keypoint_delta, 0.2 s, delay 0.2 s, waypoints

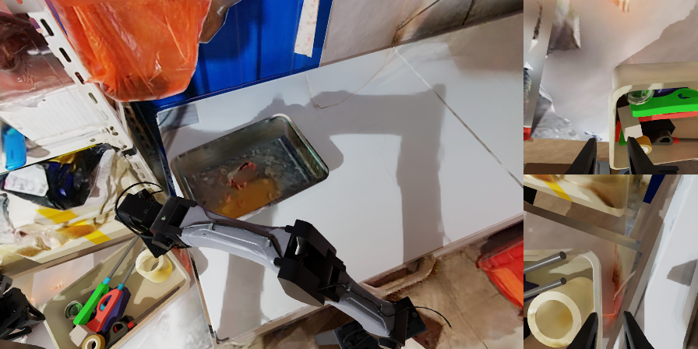R -237 718 242, -32 92 23, 75 9 66, 26. L -496 715 46, 19 98 -3, 74 -12 67, 30. Camera 796, 0 86 50, 100 0 0

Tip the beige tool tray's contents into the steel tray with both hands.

R495500496501500502495500496 L501499501497500496504499502
